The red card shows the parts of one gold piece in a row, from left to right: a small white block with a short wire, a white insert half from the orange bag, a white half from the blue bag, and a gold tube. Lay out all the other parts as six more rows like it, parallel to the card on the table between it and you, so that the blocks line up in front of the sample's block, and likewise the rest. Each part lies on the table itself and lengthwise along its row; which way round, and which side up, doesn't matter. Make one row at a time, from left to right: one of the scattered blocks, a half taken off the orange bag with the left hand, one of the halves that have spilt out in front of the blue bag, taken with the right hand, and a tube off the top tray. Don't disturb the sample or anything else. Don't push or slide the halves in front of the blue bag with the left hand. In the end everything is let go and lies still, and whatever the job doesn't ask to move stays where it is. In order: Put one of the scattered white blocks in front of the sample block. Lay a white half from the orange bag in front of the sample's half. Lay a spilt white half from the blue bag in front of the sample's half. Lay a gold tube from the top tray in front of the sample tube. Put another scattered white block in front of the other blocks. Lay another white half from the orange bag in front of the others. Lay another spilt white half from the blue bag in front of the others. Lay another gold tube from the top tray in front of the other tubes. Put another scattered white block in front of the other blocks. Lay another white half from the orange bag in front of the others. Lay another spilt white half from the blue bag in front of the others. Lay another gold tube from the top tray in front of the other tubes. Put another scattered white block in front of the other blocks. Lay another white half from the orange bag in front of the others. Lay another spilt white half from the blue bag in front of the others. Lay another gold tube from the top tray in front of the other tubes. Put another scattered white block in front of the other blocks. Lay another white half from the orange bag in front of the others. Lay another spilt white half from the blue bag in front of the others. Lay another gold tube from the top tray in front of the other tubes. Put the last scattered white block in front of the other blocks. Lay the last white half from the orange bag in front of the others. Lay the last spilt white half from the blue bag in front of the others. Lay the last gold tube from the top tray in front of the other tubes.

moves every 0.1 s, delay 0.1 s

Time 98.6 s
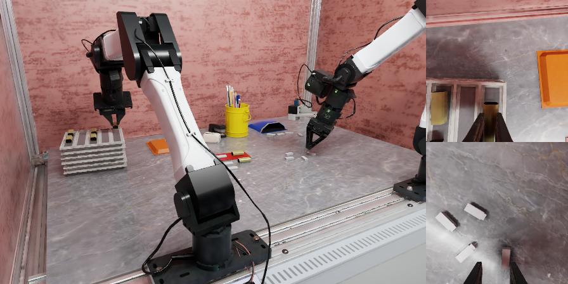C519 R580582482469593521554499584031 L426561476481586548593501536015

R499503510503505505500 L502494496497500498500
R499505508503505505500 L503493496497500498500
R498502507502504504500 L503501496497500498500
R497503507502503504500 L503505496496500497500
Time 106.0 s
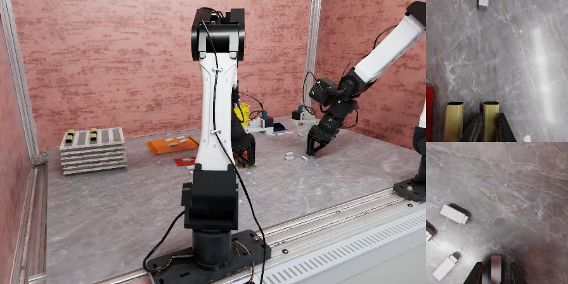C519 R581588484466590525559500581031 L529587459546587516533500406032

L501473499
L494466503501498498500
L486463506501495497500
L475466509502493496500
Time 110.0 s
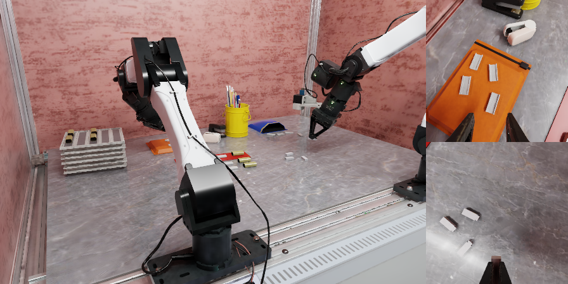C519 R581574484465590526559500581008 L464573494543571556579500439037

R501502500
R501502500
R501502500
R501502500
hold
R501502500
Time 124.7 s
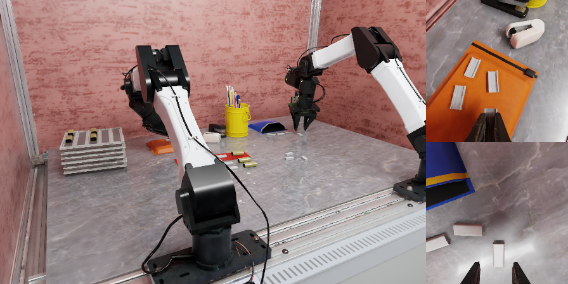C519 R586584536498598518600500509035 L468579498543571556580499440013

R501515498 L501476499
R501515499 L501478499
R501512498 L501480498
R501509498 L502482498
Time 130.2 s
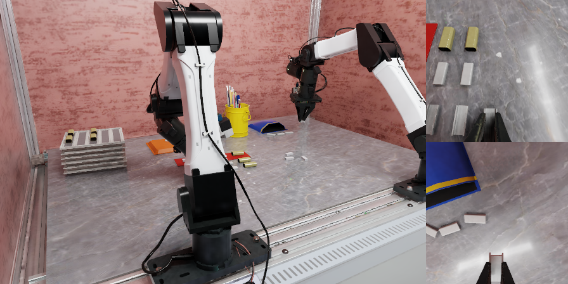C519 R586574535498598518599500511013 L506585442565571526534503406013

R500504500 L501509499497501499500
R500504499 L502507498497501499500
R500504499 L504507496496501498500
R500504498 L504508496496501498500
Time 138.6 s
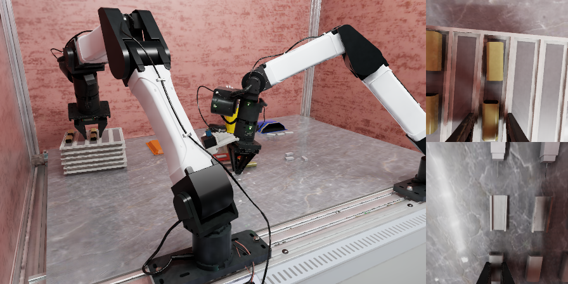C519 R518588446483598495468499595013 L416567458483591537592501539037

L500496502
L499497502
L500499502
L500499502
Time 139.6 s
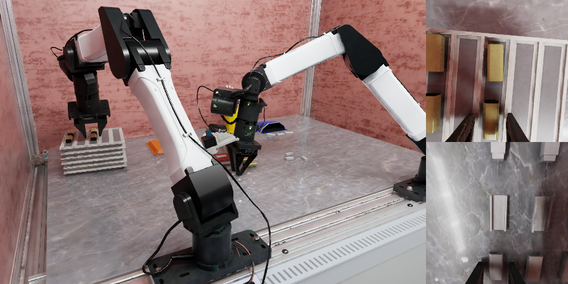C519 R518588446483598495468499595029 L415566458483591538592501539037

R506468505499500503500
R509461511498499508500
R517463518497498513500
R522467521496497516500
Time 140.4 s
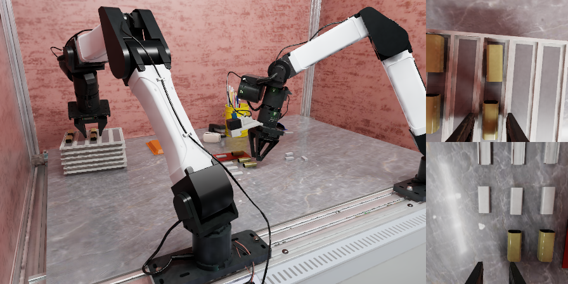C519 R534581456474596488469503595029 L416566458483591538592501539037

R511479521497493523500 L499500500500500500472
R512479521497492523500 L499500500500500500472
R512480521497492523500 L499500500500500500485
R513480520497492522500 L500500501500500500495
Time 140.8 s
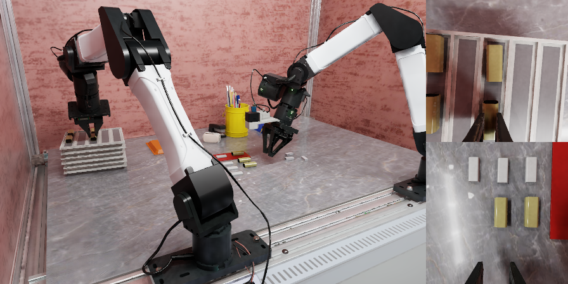C519 R543581464460590482467504594029 L416566458483591538592501539015

R514481518497492522500 L500500501500500500494
R515481518497491522500 L500500500500500500494
R516481517496491522500 L499492500500500500504
R517481517496491521500 L499485500
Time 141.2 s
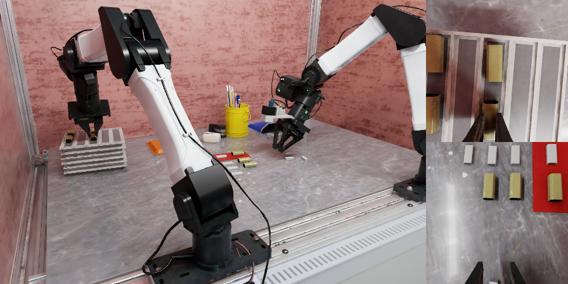C519 R552580472448582477465504593029 L416566458483591538592501539015

R518482516496491520500 L500477500
R518485511496491518500 L503479498
R513489504495492514500 L505489495497500497500
R510492501494492512500 L506498493495500496500
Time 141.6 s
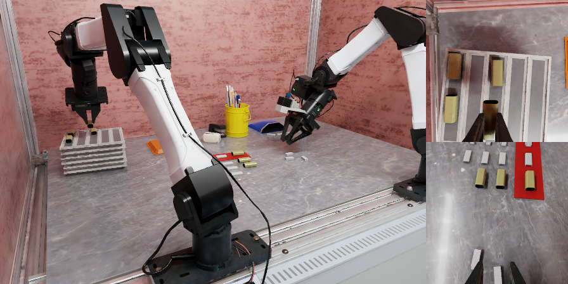C519 R559577481436572473461500592029 L414556460480588542592502539015

R507492501495493511500 L506505493495500495500
R506490503495495511500 L505507494495500496500
R505489504496496510500 L504511495495500496500
R502489502496496509500 L504513496495500496500
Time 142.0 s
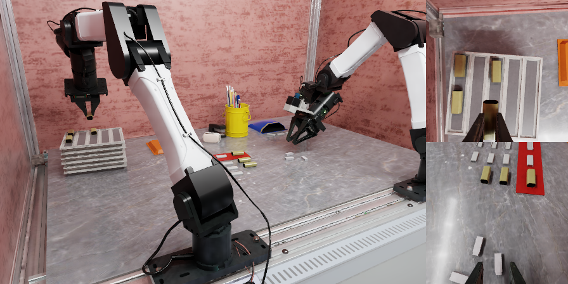C519 R563577483432566468458500591029 L415551459480589542592502539015

R501490501497496508500 L503513497495500496500
R501490501496497507500 L502514497496500496500
R503490502496497507500 L502517497495500496500
R502491503496498507500 L502520497495500495500
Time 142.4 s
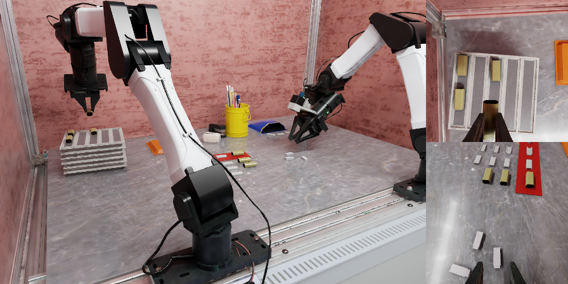C519 R565577484430562465455499590029 L415548459480588542592502539015

R500491500496498506500 L502520498495500496500
R498492498497499504500 L501521499495500496500
R496491497497499503500 L501523499495500496500
R496491498497499503500 L501523499495500496500
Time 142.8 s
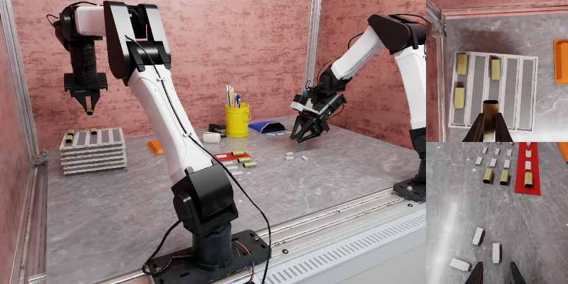C519 R567577485428560464455499589029 L415547459480589542592502539015

R496491498497499503500 L501523499495500496500
R496491498497499503500 L501520498496500496500
R496494498497500503500 L500512498497499498500
R498497498 L500503499
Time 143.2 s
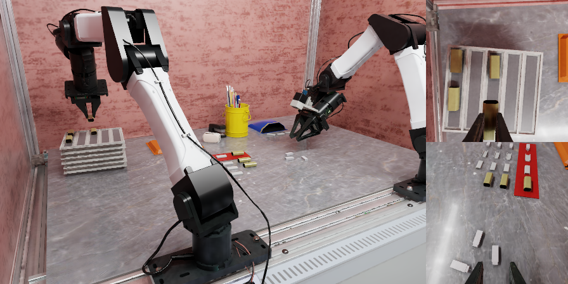C519 R566575485428558463454499589029 L415553458483591539592501539015

R499499498
hold
hold
hold
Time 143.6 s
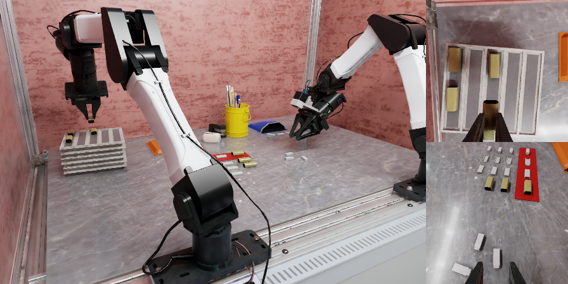C519 R566575485427556462454500589029 L415553458483591538592500539015

hold
L508490499500504500500
L516482498500508500500
L529485498501513500500
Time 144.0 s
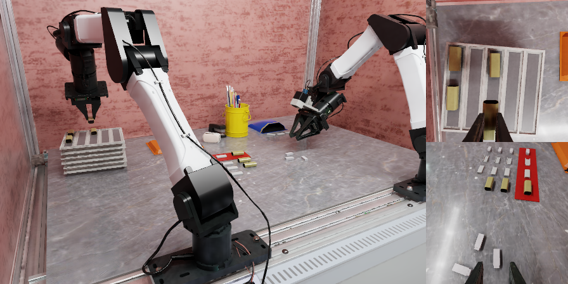C519 R566575485427556462454500589029 L416553458484591537592501539015

L540489499502517501500
L548497499502520501500
L546499504505521502500
L529494508507516503500
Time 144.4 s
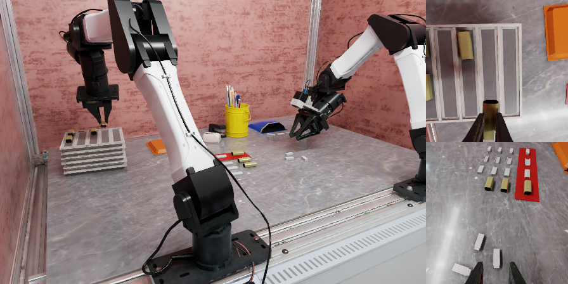C519 R566575485427556462454500589029 L427556455492594534596499526015

L528497507507515503500
L531499507507516503500
L540501504507519503500
L544499506507521503500
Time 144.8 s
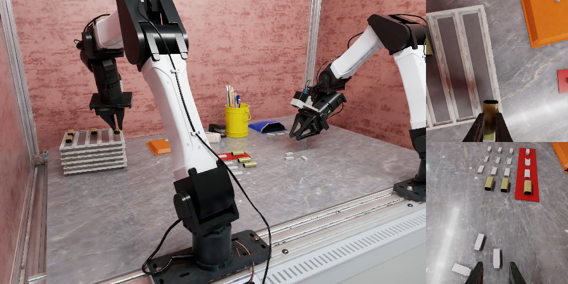C519 R566575485427556462454500589029 L439562454498594535599498511015

L543496506508521503500
L542494505508520502500
L543494504507520502500
L544494504507520501500
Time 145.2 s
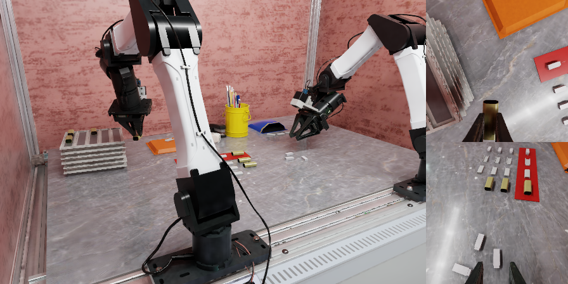C519 R566575485427556462454500589029 L452565454504593536600498492015

L545495503507520501500
L546497502506520500500
L545497501506520500500
L545497501506520500500
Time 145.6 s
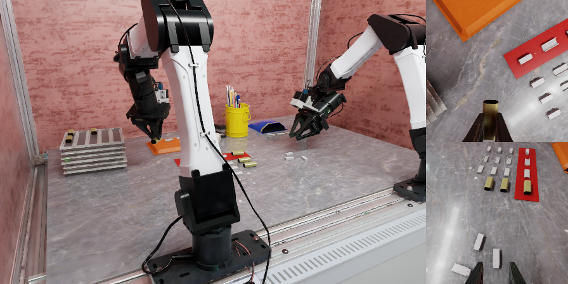C519 R566575485427556462454500589029 L463567454510593536597498477015

L546497500506520500500
L546497499506520500500
L546497500505520500500
L546498499505520499500
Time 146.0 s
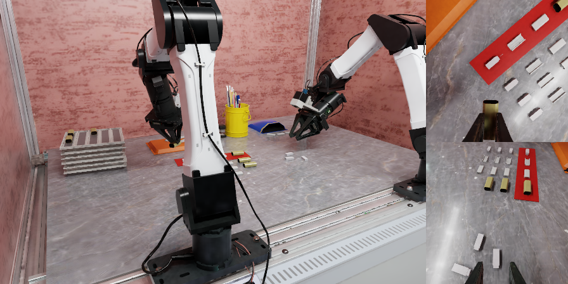C519 R566575485427556462454500589029 L478570453517593533590499457015

L546499499505520499500
L546500497505520498500
L547499496505519498500
L547499496505519498500
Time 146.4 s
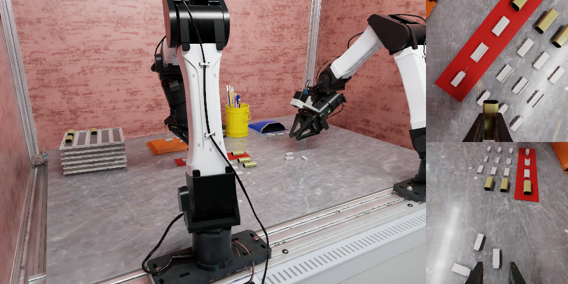C519 R566575485427556462454500589029 L490572453523593530582498443015

L547499495505519498500
L547499495505519498500
L547499494504519498500
L548499493504519497500
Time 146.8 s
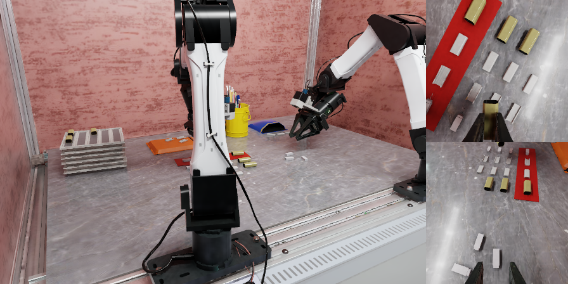C519 R566575485427556462454500589029 L504575451528593526570499429015

R496506498 L548500493504519497500
R492511495501499499500 L548504491503519497500
R489516491 L547507492502519497500
R487520488 L544509492502518497500
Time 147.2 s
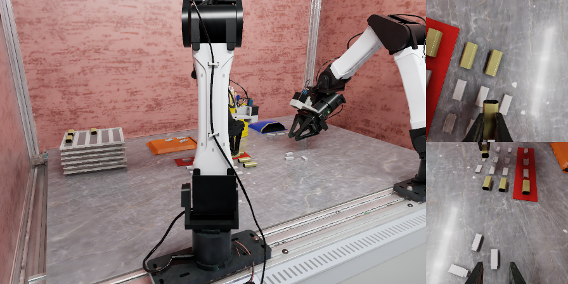C519 R565576485426557463454499589029 L518576450532592522556500417015

R490516491 L531509493501514497500
R493516496 L526514494500512497500
R495516499 L523516494499512497500
R496517498 L523517493499512497500
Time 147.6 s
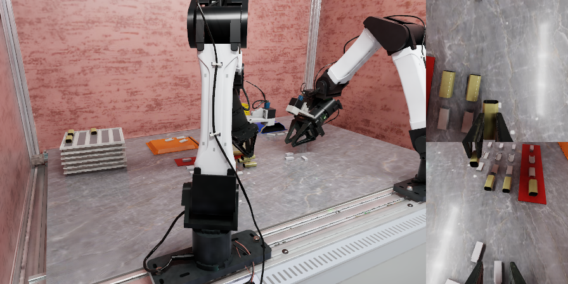C519 R562579482427557463454499589029 L527578450535592520545502411015

R497517497 L520517493499511497500
R497515498 L514514495500509497500
R498513498 L509514495499508497500
R499511497 L507512494499506497500
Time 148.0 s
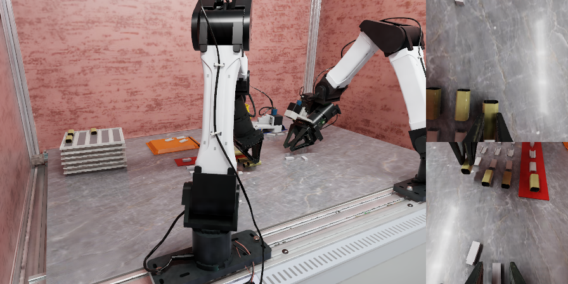C519 R561583482427557463454499589029 L531582449536592517538502407015

R500510498 L506511495499505497500
R501510499 L504509497499504497500
R502510501 L503510499498503497500
R502510502 L501510500498503497500
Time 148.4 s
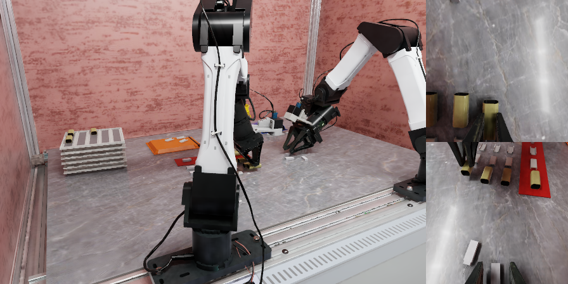C519 R561585482427557463454500589029 L531585450537592516535502406015

R502507503 L502507500499503497500
R501504503 L503502501500502496500
R500502503 L503500501501502496500
R500502503 L503500501500502496500
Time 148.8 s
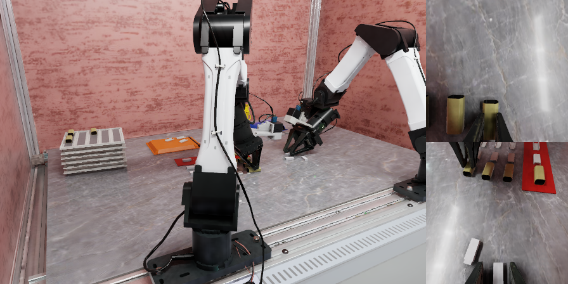C519 R561587481427557462454501589029 L531587450537592514534501406015

R500502503 L503500500500502497500
R500502503 L503500499500502497500
R500501503 L503500500500501497500
R500500503 L502500500
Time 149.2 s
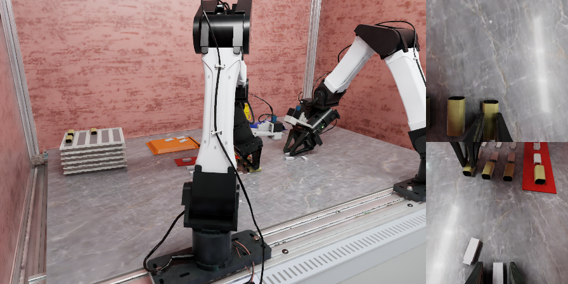C519 R561587482427557462454501589029 L531587450538591514533500406015

R501500502
hold
hold
hold
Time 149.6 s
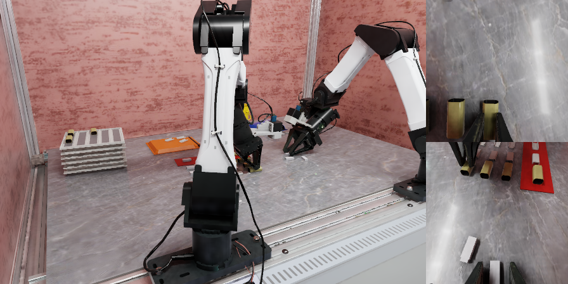C519 R561587482427557462454499589029 L532587450540591514533500406015

hold
L500500499500500501515
L500499499500500501515
L500487499500500501510
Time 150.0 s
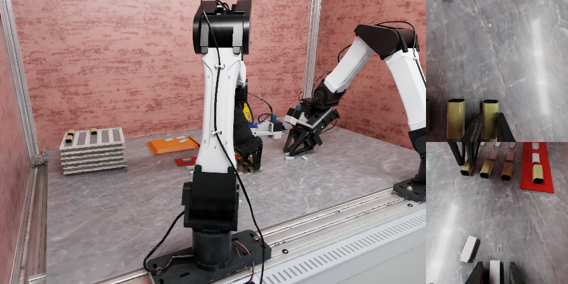C519 R561587482427557462454499589029 L532587450540591514533500406024

L500476499
L493467506501498499500
L487462511502495497500
L478465518503493496500
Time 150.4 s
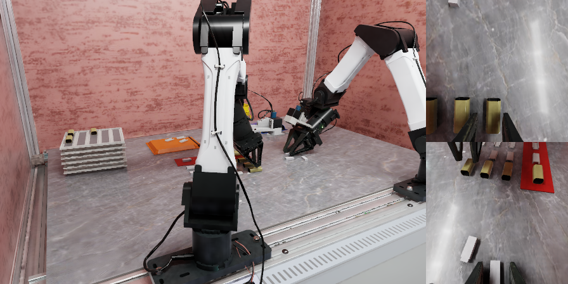C519 R561587482427557462454500589029 L531583451540590514534499406029

L473470521503491495500
L473476523503491494500
L473483523503491493500
L474490523502492493500
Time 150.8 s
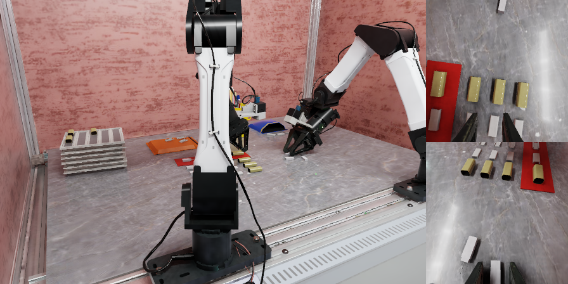C519 R561587482427557462454500589029 L521575460542588523544502410029

L474495523501492493500
L475496524501492493500
L475494525502491493500
L475493526502491493500
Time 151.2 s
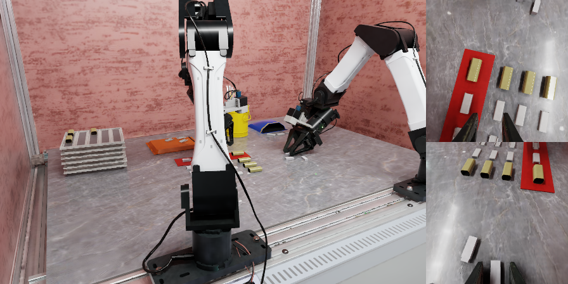C519 R561587482427557462454500589029 L512574468545584529552502415029

L474493527502490493500
R500501500499501500477 L474493528503490493500
R500502500499501500477 L474494527503490492500
R500502500500501500489 L474493528504490492500
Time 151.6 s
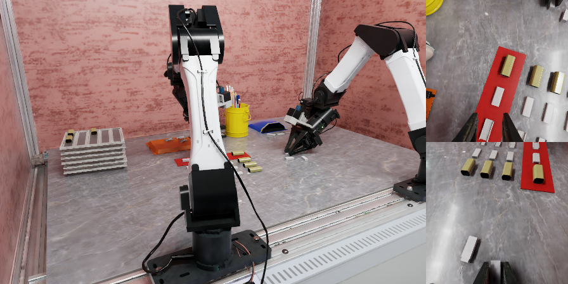C519 R561587482427557462454500589013 L502573476546581537561501421029

R500503500 L473493529504490493500
R500502500 L473492530505490493500
R500501499 L473492531505490493500
R500493499 L473492531505490494500
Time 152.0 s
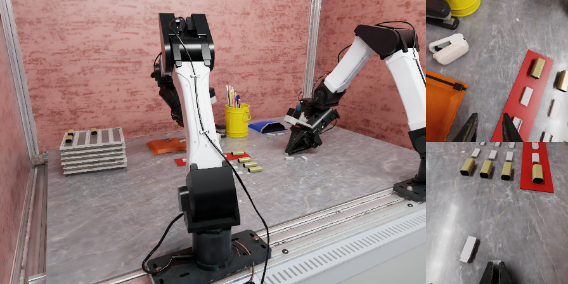C519 R561587483427557462454500589008 L492572485546576545569501427029

R500485499 L472492531505490494500
R500476499 L473492530506490494500
R500470500 L475493527505491494500
R498467502 L481494522504492495500
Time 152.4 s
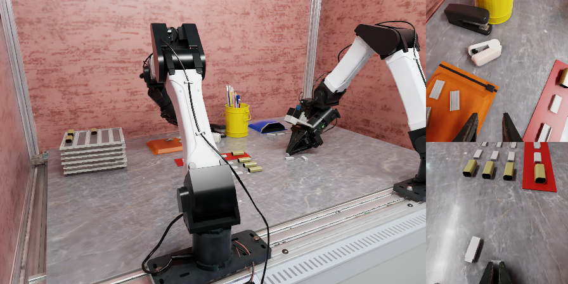C519 R562586482428557461454502589009 L483571494545572553576501435029

R498470503502500502500 L485494519504493496500
R499475502 L488495516504494496500
R499479501 L489494516504495497500
R499480501 L489495515504495497500
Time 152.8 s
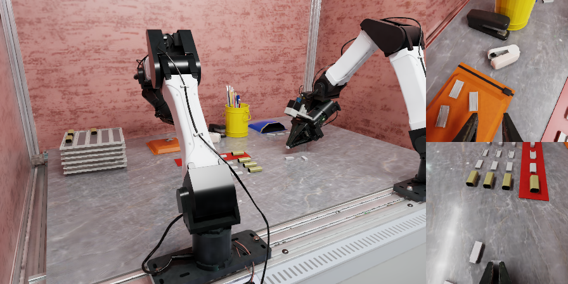C519 R562581482428557461454504589009 L477570499543569558580500440029

R499480502503500502500 L490495513503495498500
R498480503504500503500 L492496511503496498500
R498481503504500503500 L492495511503496498500
R498482503504500503500 L491496511503496498500
